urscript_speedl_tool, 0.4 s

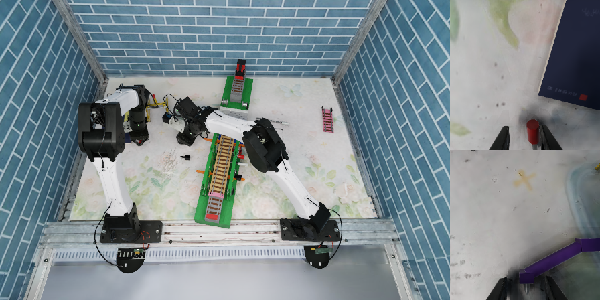R -158 873 548, -49 86 17, 38 3 92, 35. L -332 862 529, -21 97 -12, -32 5 95, 30. Camera 890, 2 87 49, 100 -2 0

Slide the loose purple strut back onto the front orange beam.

speedl(in_tool([-0.001, 0.000, 0.006, -0.01, 0.02, 0.00]), a=5) # right
rq_move(155) # right
speedl(in_tool([0.001, 0.007, -0.032, -0.02, -0.01, 0.00]), a=5) # left
rq_move(172) # left
